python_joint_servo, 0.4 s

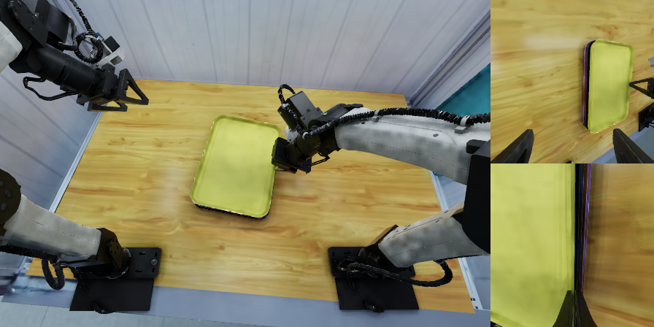R joints 35 93 55 -37 -14 49, 242 -92 50, 6 35 -94, -19 -91 -35, 3. L joints 6 95 91 -79 31 11, 326 260 214, 18 -51 -84, -17 -86 48, 76. Camera -33 0 615, 45 0 -89, 0 -100 0
right.servo_j([0.604, 1.619, 0.952, -0.643, -0.252, 0.847])
right.gripper.move(0.003)
left.servo_j([0.112, 1.650, 1.596, -1.379, 0.546, 0.200])
left.gripper.move(0.076)

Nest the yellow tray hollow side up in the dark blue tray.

right.servo_j([0.597, 1.616, 0.943, -0.641, -0.258, 0.842])
right.gripper.move(0.000)
